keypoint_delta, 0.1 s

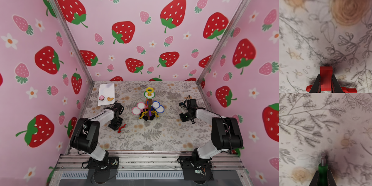R 355 868 435, -8 95 30, 96 -1 28, 13. L -180 865 354, 1 100 1, 50 -1 86, 17. Camera 886, -1 78 63, 100 1 0

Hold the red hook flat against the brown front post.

R501502503510498507486498501 L500507497491500487508500517
